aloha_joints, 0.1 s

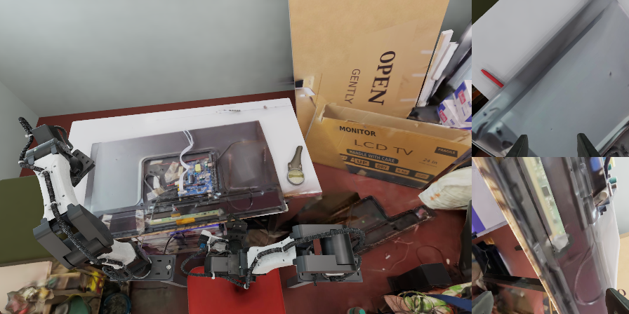R joints 92 105 47 -12 55 0, 127 24 48, 81 23 -54, 58 -27 77, 93. L joints 34 87 78 -63 -3 -22, 271 503 183, 23 22 -95, 83 -56 7, 41. Camera -107 -21 985, 48 2 -88, 1 -100 -2
[0.590, 1.519, 1.364, -1.100, -0.055, -0.385, 0.43, 1.601, 1.829, 0.821, -0.201, 0.957, -0.004, 0.99]

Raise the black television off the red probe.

[0.695, 1.619, 1.405, -1.157, 0.057, -0.412, 0.43, 1.612, 1.973, 0.792, 0.122, 1.073, -0.233, 1.00]
